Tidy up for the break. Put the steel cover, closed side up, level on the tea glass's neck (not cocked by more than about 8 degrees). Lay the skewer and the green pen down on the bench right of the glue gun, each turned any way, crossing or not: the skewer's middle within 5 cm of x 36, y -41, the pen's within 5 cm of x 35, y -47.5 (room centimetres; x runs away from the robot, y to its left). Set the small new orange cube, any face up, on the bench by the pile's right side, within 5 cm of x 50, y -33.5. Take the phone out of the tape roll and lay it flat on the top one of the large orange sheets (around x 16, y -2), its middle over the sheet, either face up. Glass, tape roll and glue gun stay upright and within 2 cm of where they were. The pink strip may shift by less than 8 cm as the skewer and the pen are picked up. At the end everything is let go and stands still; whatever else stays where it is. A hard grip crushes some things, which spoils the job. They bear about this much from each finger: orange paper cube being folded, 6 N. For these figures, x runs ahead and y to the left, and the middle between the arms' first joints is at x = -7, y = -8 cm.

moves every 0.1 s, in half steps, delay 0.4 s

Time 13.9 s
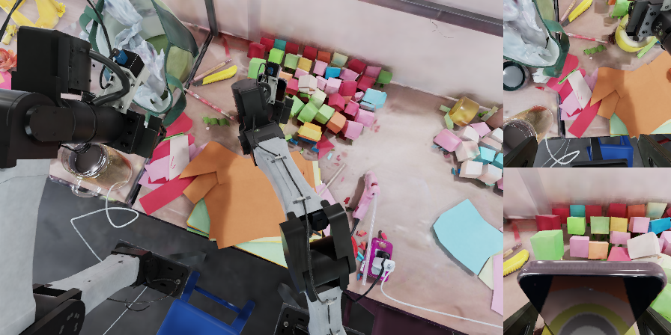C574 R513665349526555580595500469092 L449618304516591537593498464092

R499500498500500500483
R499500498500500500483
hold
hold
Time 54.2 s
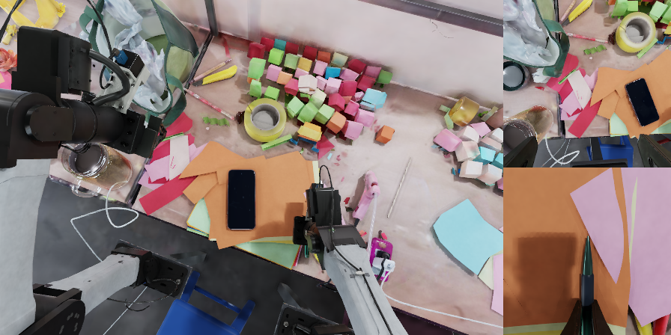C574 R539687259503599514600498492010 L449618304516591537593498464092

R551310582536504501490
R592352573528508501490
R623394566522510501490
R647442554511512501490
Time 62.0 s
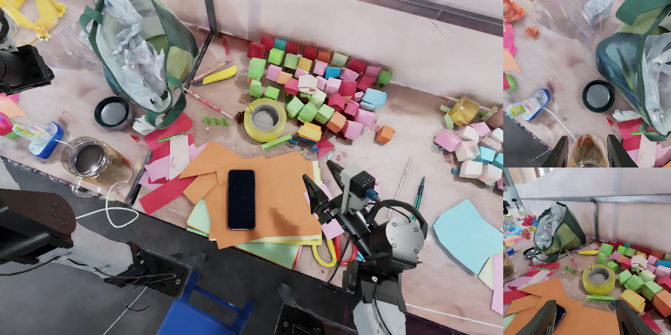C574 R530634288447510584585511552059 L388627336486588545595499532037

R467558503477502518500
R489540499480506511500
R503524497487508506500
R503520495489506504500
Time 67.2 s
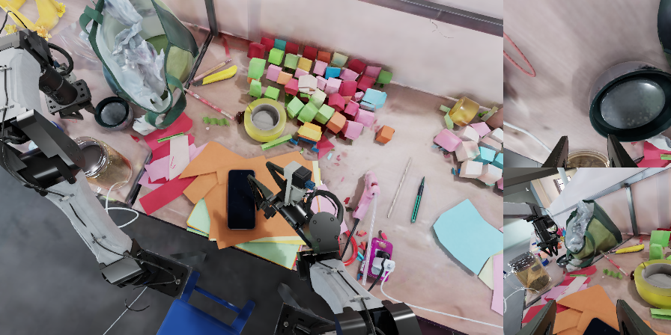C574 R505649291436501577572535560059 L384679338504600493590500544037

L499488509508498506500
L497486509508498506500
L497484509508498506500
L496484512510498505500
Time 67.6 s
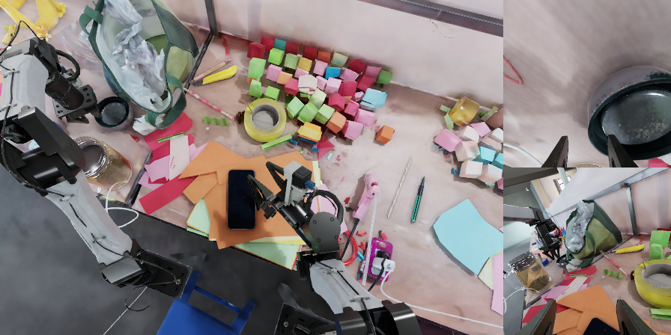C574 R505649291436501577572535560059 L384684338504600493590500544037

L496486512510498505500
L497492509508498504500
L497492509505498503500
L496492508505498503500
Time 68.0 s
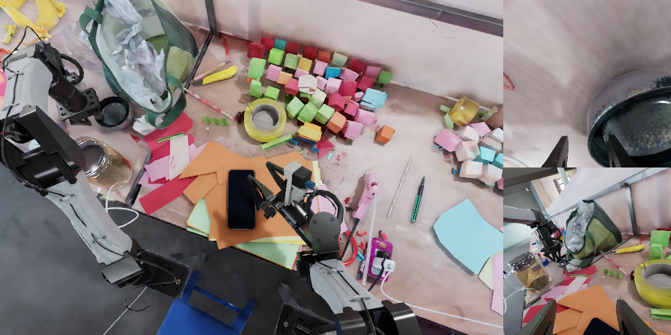C574 R505649291436501577572535560059 L385687338503600493590500543037

L497492509505498503500
L499492509505498503500
L496492508505498503500
L496492508505498503500
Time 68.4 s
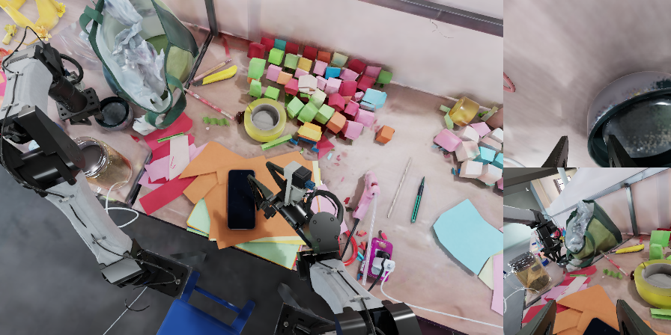C574 R505649291436501577572535560059 L384687338503600495590500543037

L498492507
L499492504
L501492502
L501492502
L501492502
L501494502
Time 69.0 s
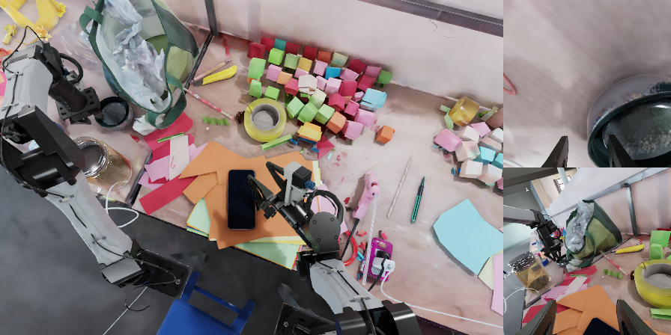C574 R505649291436501577572535560059 L384687339502600496590500543037

L501494502
L501494502
L499494503
L498494501
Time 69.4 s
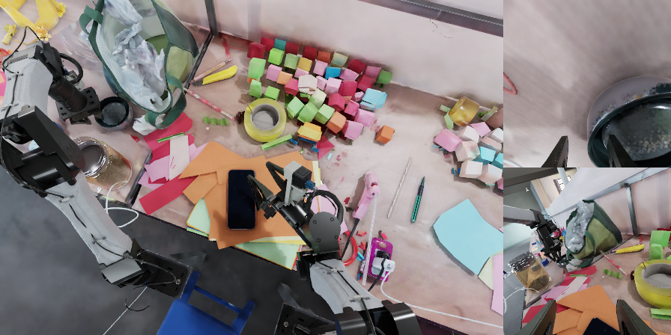C574 R505649291436501577572535560059 L384687339502600496590500544037

L498496501
L498496501
hold
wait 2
L498500501500500500464
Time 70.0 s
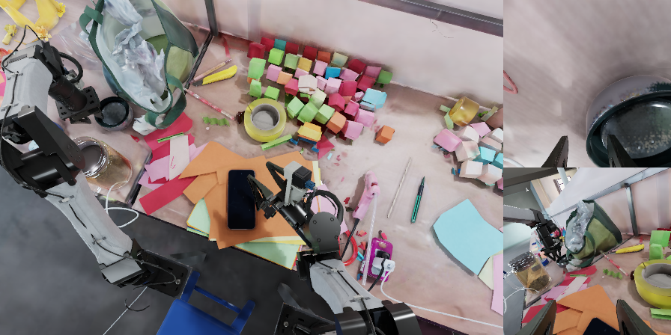C574 R505649291436501577572535560059 L384686339502600497590500544037

L498500501500500500464
L498500501500500500488
hold
hold
hold
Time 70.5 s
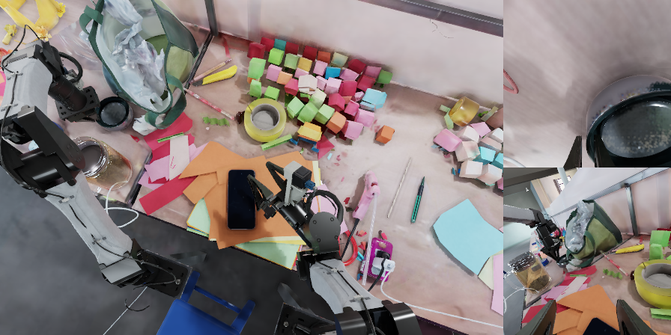C574 R505649291436501577572535560059 L384686339502600497590500544008

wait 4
L499478498
L498458494
L491426492515504506498
L487404494527506512498
L484366482542512518498
L479350475551516521498
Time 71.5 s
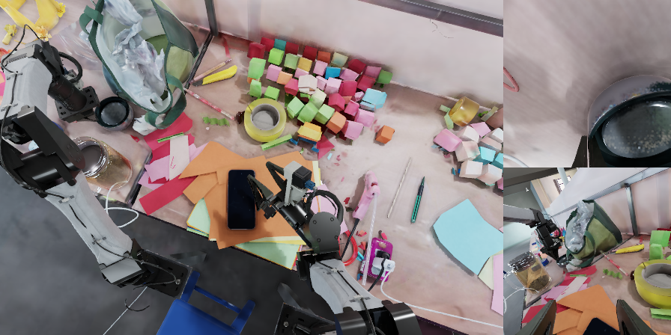C574 R505649291436501577572535560059 L384685338502600496590500544004

L481342475548524518498
L492344484544530513498
L511356494543540509498
L525362500545544508498
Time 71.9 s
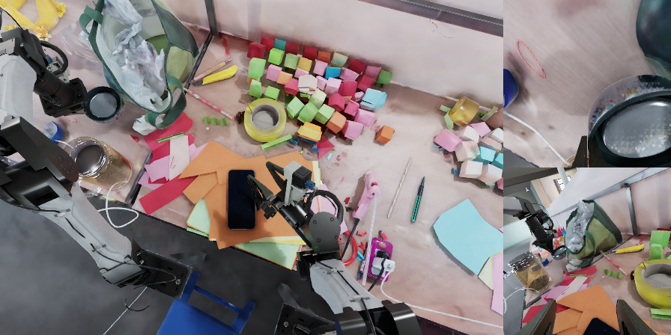C574 R505649291436501577572535560059 L383669338494599512591501542004

L571392491546554504498
L614420483544560500498
L656466467534566495498
L674498467528568490498
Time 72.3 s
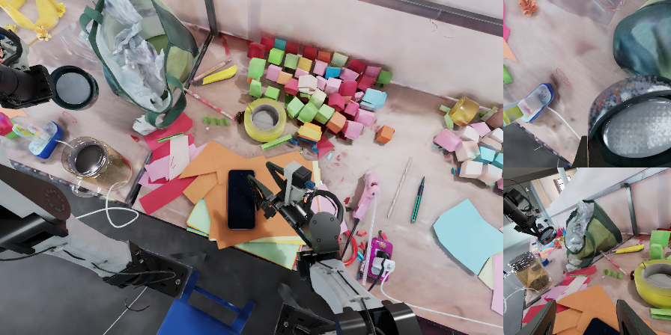C574 R505649291436501577572535560059 L380642335487592537595501531004

L686514469526570489498
L685516467526568489498
L683522468527566487498
L681528469528564484498
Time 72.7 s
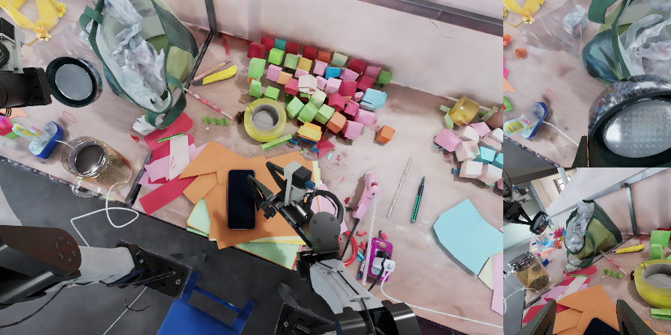C574 R505649291436501577572535560059 L395628330496580560600501506004

L680546469525560479498
L678558470522558478498
L674570471519554475498
L669578471515550470498
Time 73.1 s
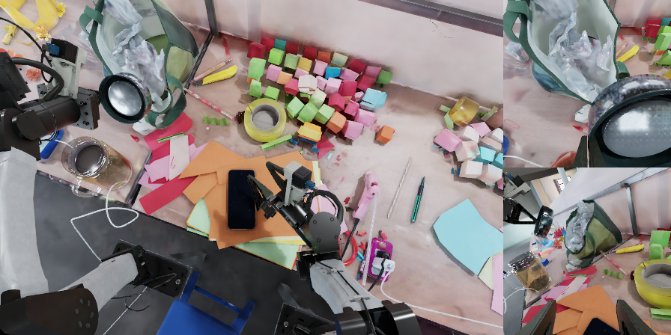C574 R505649291436501577572535560059 L424628326519569570596501473004

L657582471511546469498
L645584468505542471498
L614574470499534477498
L588576473490528482498
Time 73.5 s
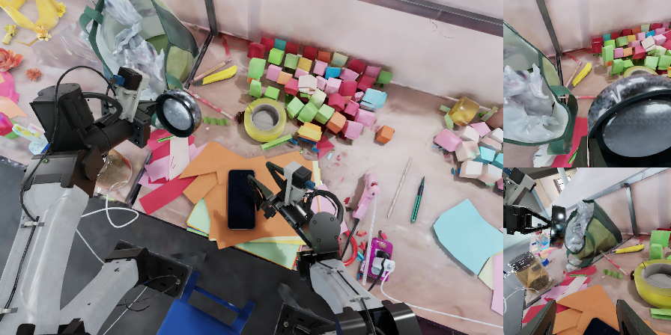C574 R505649291436501577572535560059 L452635324545552573583505445004

L550558479488516489498
L526542483487510494498
L514532485488506496498
L511528488490506495498
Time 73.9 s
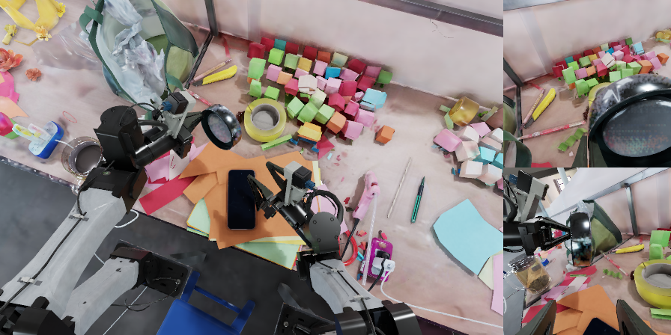C574 R505649291436501577572535560059 L474642321565536567570505429004

L511528488491506497498
L510528486491506497498
L509524489491506497498
L506514492495504497498
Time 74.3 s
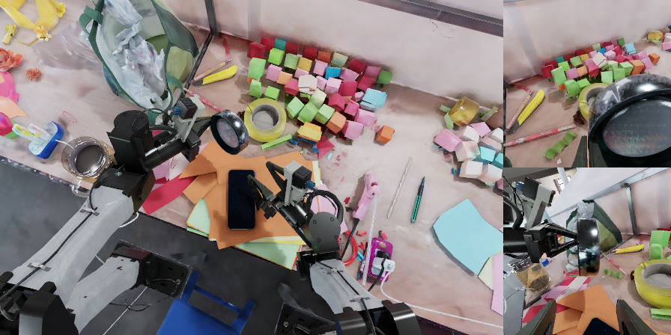C574 R505649291436501577572535560059 L477645321568535564568503427004

L505504496
hold
hold
hold
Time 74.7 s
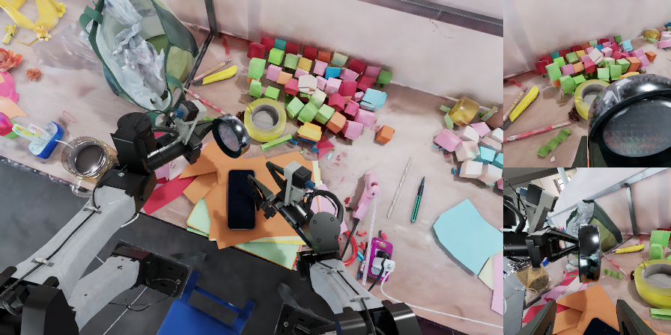C574 R505649291436501577572535560059 L478648319569537562567499425004

hold
R490498514
R482496529
R475496538
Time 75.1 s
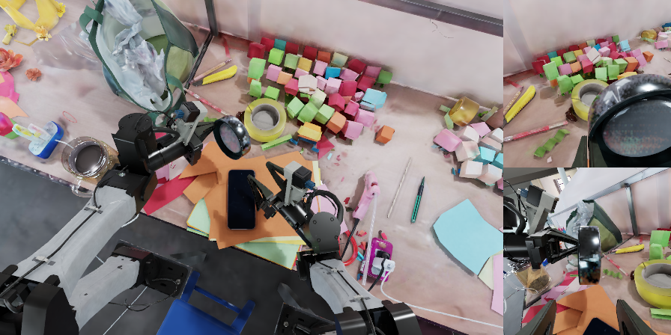C574 R505649291436501577572535560059 L479648319570537561566498425004

R475498538
R477500533
R478500529
R479500526
R480500528
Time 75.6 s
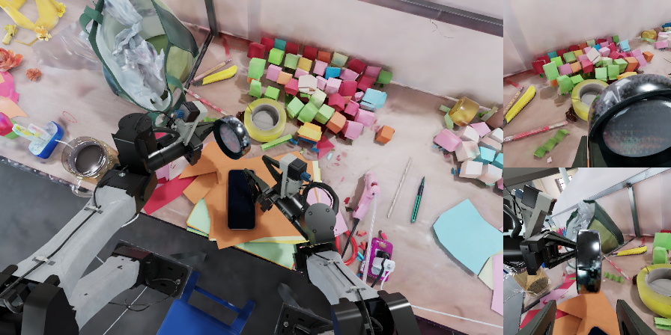C574 R502648295435501576571535561059 L479648319570537561566498425004

R487502519
R493502511
R497502505
R497502503
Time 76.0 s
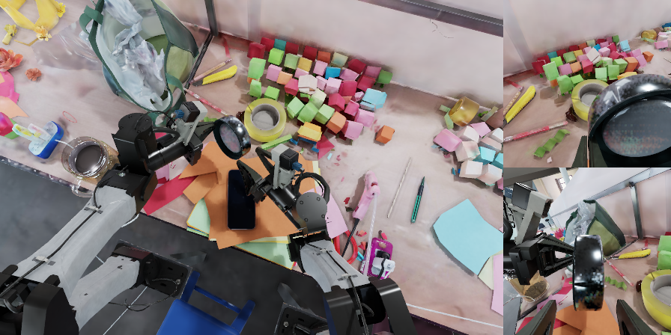C574 R498648300435501576571535561059 L479648319570537561566498425004

R497502503
R497502503
hold
hold
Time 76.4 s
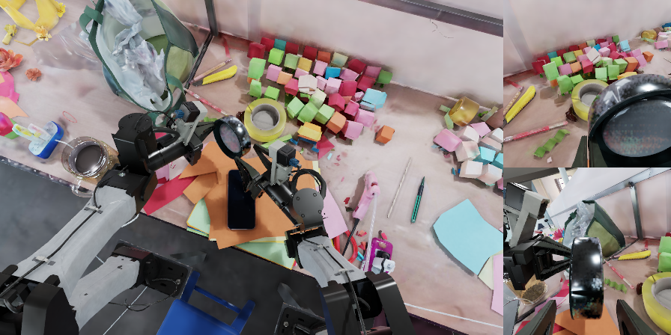C574 R497648301435501576572535560059 L479648319570537561566498425004

hold
hold
R500500500500500500460
R499500498500500500460
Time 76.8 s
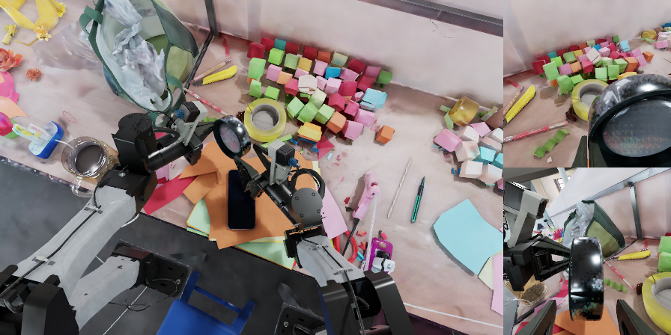C574 R497648302436501577572535560059 L479648319570537561566498425004

R499500498500498500480
R500500500500500500487
R500500500500500500487
R500500500500500500487
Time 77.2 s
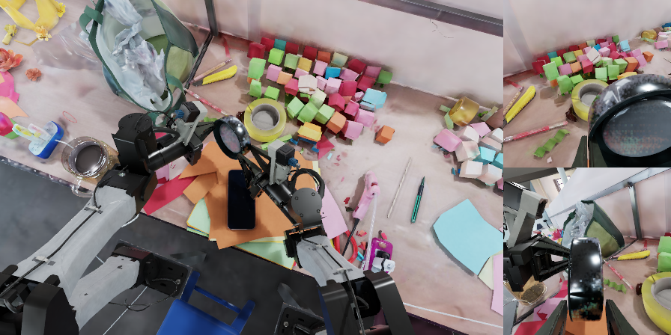C574 R497648302436501577572535560035 L479648319570537561566498425004

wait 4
L498500501500500500523
L498500501500500500523
L500500500500500500515
R499494498
R500494500
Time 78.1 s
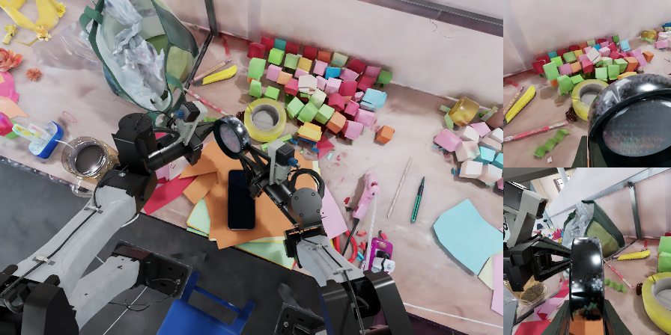C574 R497648302436501577572535560032 L479648319570537561566498425007

R499494498
R500496500 L483494487
R500496500 L465484472
R500496500 L448464458497496503500
R500496500 L439446455497492505500
R500496500 L424410462494480513500
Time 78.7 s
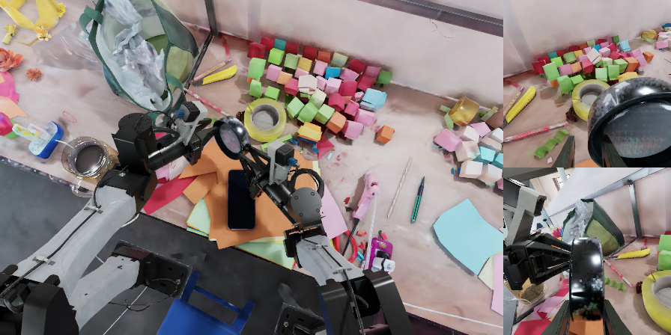C574 R497649302436502577572535560032 L479648319570537561566498425025

R500496500 L411368475492466520500
R486490496515494487490 L396334484494456525500
R473482494527490474490 L379334486492448532500
R457476491539484459490 L361364475487442532540
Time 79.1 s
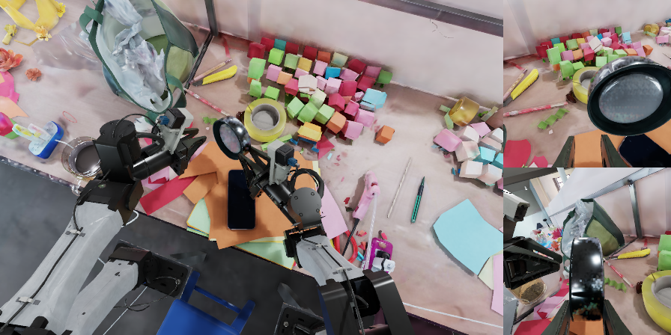C574 R497649302436502577572535560032 L470647311566546559570491429025

R450470489547482451490 L347388465483442531540
R449464487552480447490 L337426449479444526540
R449452486558478447490 L336446439480450523528
R448444484562476445490 L347462433484460520516
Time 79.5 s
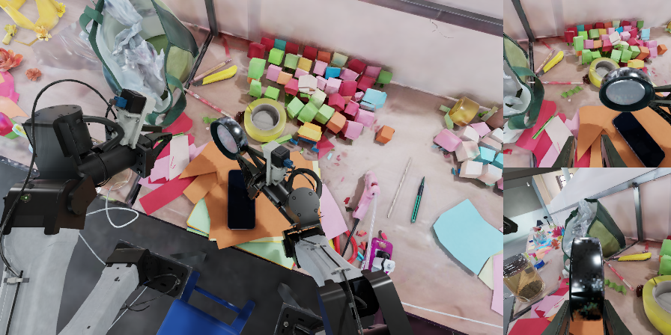C574 R495648302434502575573527563032 L454625304547562563585489448036

R446446482564474445490 L359466433485468520500
R443448481564474447490 L394470447491482516500
R441450482565474449490 L423472460494492515500
R439452481566472452490 L461478479500502513500
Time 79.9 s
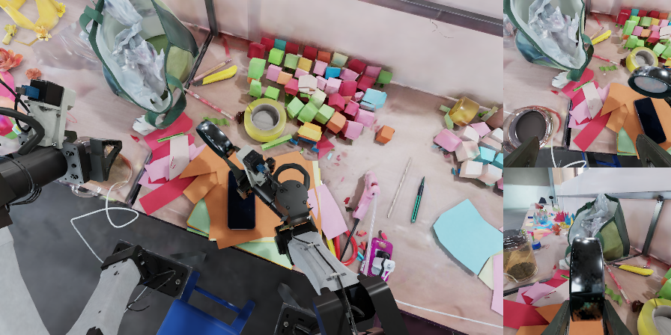C574 R487647301429506570570495572032 L427614294518577562598491483091

R436454479567470454490 L487482492503506509500
R432458479568468456490 L501486497504506505500
R429466477566466459490 L501486497
R425476479567464461490 L501488497
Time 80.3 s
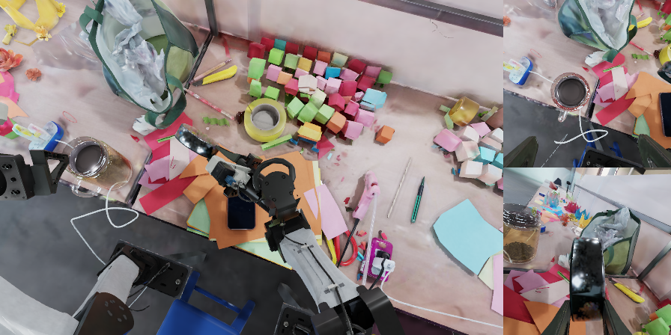C574 R478644299423510563554459573032 L408612285503583556600496501092

R422490480566464463490 L503488497
R417506479561462463490 L504490499
R416512477559462463490 L502494499
R416508477562460464490 L502496499
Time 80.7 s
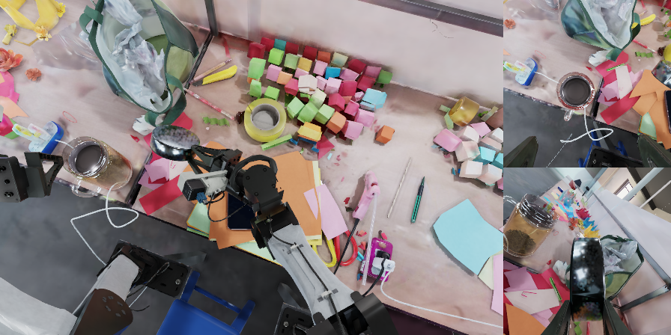C574 R467638297416509554532428562032 L407611284502583556600498499092

R418502477563460466490
R425502479559462470490
R430502479556464473490
R455504486540474482490
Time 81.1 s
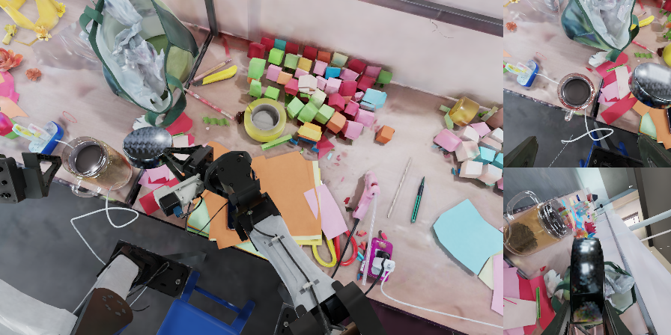C574 R453637295409511541507409541032 L407610284502582557600499498092

R478504491526482489490
R494508494511488494490
R496508495503492497490
R496508495501492497490
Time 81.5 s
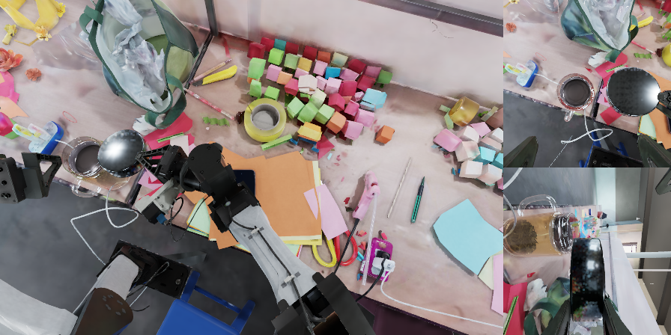C574 R441637293406517529487402514032 L408610284502582557600499498092

R497508497499494498490
R497506497
R499504498
hold
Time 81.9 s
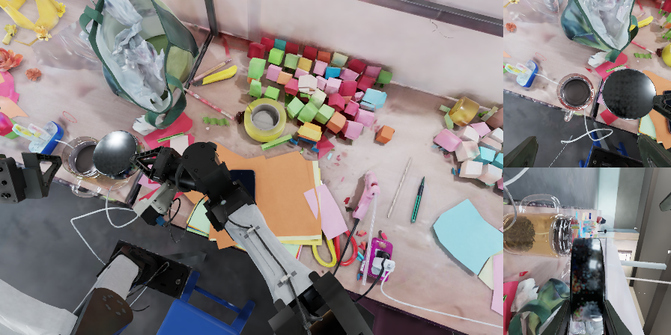C574 R440637292405517527484401505032 L408610284502582557600499498092

hold
hold
hold
hold
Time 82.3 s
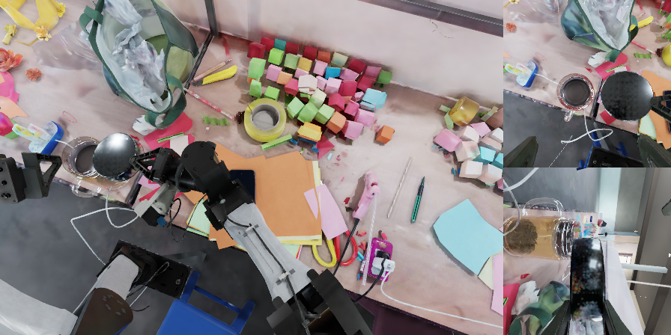C574 R439638291405518525483402505032 L408610284502582557600499498092

R480502504
R458502508
R432504510
R415506510
R408506514
R408506520496506501490
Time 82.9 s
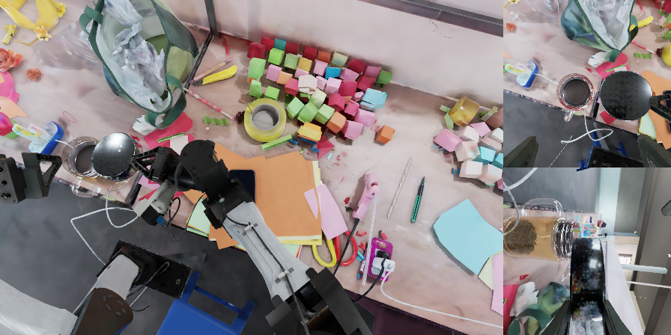C574 R438637292405518524483402505032 L408610284502582557600499498092

R410504522496508501490
R410504522496508501490
R422508520498508501490
R432510517498508501490
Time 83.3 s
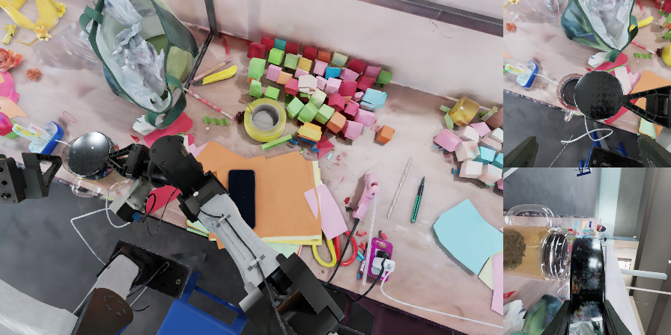C574 R423638293404518521483402503032 L408610284502582557600499498092

R467520513496510499490
R495526510496510501490
R513528508496508501490
R523538505496508499490
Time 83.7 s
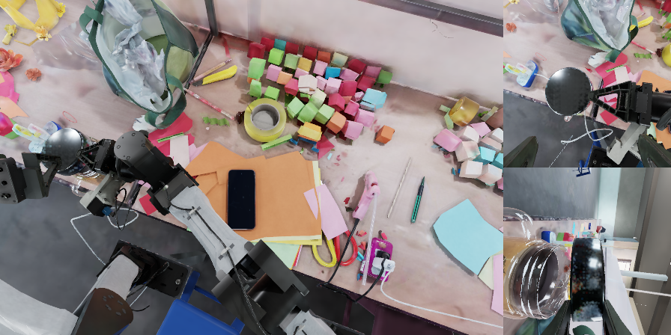C574 R409640296404518520483402503032 L408610284502582557600499498092

R522544501492506496490
R517530501492506496490
R515512506496506499490
R513510506496508499490
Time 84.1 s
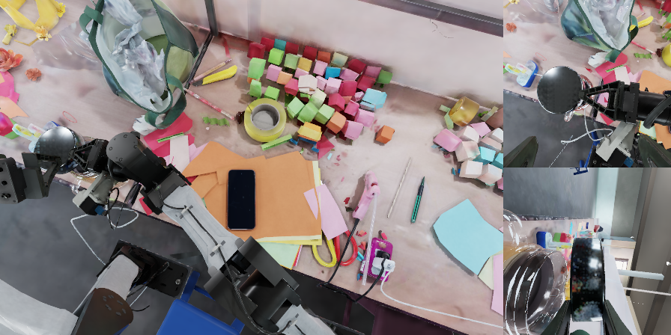C574 R406641296404515521485401502032 L408610284502582557600499498092

R513510506496506499490
R513512506495508497490
R513506506497506499490
R510504505497506499490
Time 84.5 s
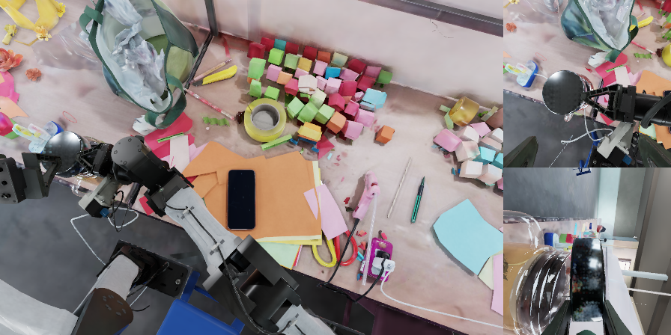C574 R406644295404517521483401503032 L408610284502582557600499498092

R509504501
R506502500
R500496494
R498496494
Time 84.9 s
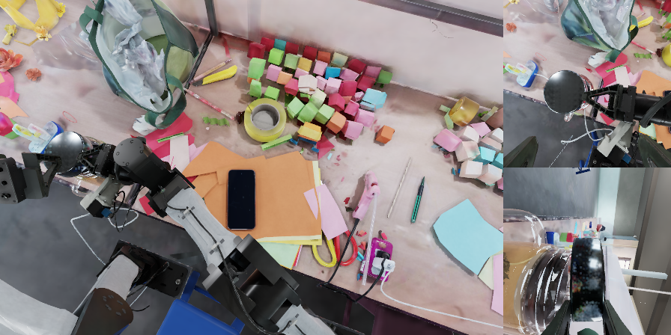C574 R407645296404517522484401503032 L408610284502582557600499498092

R498496494
R498496494
R498496494
R498496494
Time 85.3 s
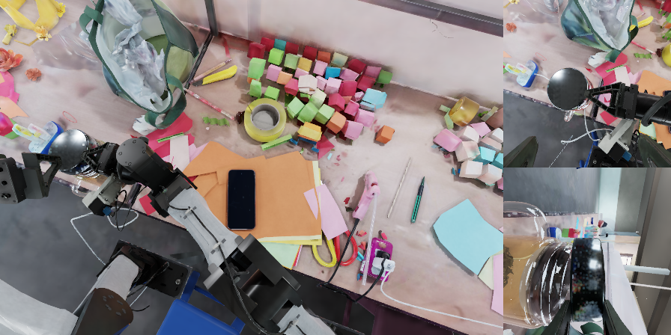C574 R408646297405518525483402505032 L408610284502582557600499498092

R498496494
R499496496
R499496498
R503502497
R506508494
R510510492
R511512494
R511512494
R513512494
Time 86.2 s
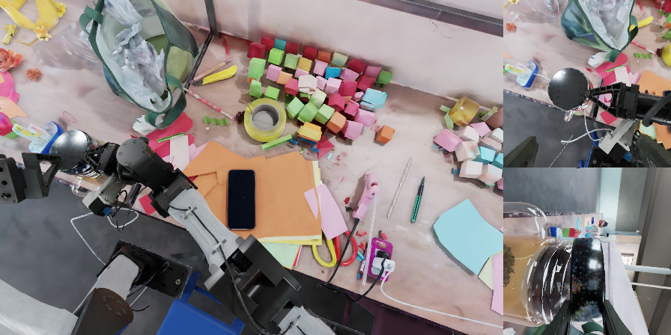C574 R409646297405518525483402506032 L408610284502582557600499498092

R509514495
R503514497
R501514497
R501514497
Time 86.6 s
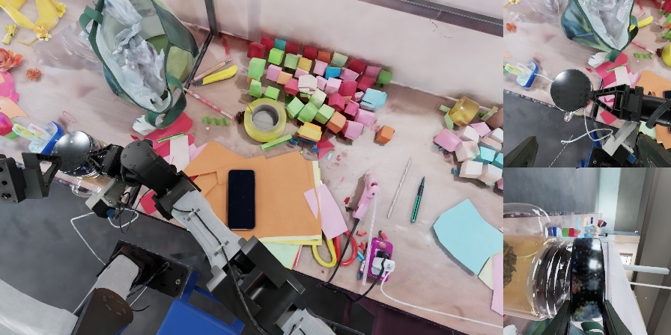C574 R411646296405517525484401505032 L408610284502582557600499498092

R501514497
R501514497
R501512497
R501512497
R499512498
R499512498
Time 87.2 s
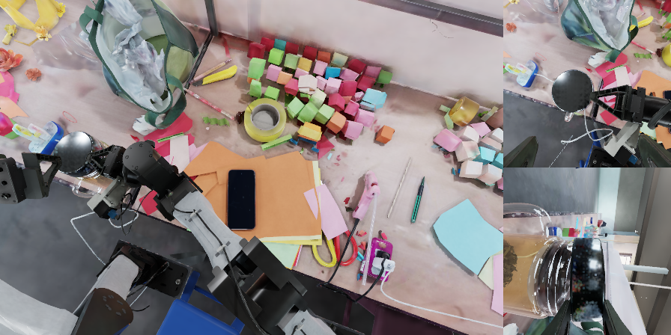C574 R411646296405517525484401505032 L408610284502582557600499498092

R499512498
R499512498
R499512498
R499510498
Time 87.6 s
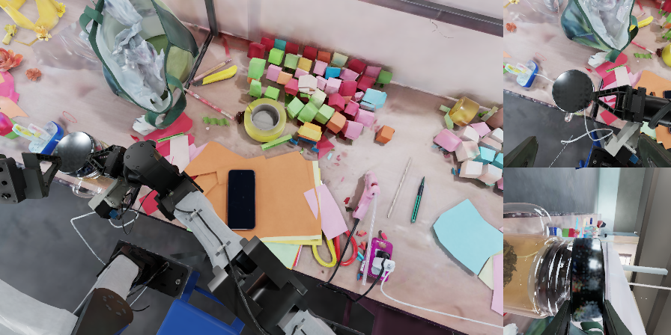C574 R411646296405517525484401504032 L408610284502582557600499498092

R499510498
R499510498
R499510498
R499510498
R499510498
R500510500
R500510500
R500510500
R500508500
R500508500
R500508500
R500508500
R500508500
R500508500
R500506500
R500506500
R500506500
R500506500
R500506500
R500504500
R500504500
R500504500
R500504500
R500504500
R501504502
R501504502
R502504499497500499514
R502504499497500499505
R504502501
R505506503
R504502505500504500513
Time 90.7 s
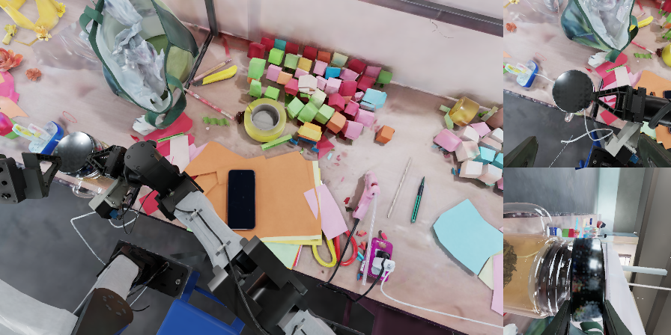C574 R411646295404516524484401504033 L408610284502582557600499498092

R504502505500504500513
R504508507499504498507
R504514507497504497500
R504512505497504497500
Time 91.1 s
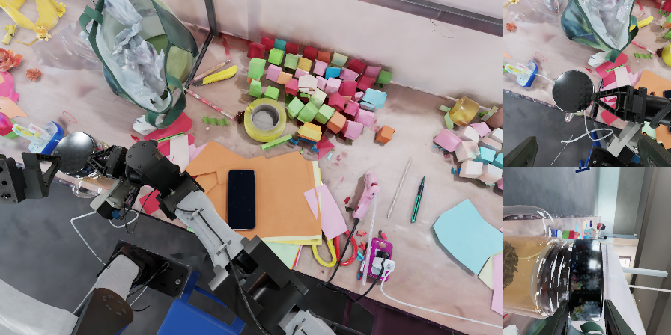C574 R412646295404516523484401504038 L408610284502582557600499498092

R504512505497504497500
R506514504497504497518
R506514504497504497518
R519510500499504498508
R528452503511504509500
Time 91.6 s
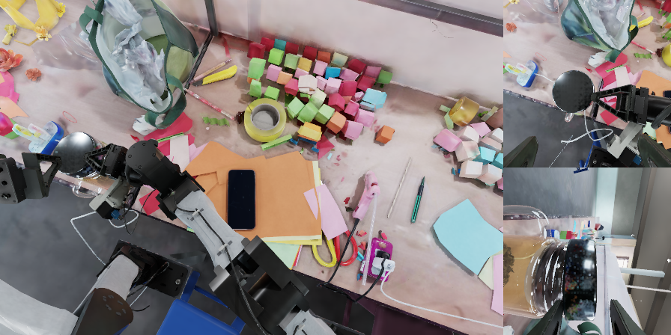C574 R412645295404515523485401503047 L408610284502582557600499498092

R547438497510504509500
R560428497509504508500
R571402497509504508500
R572352495515502514500
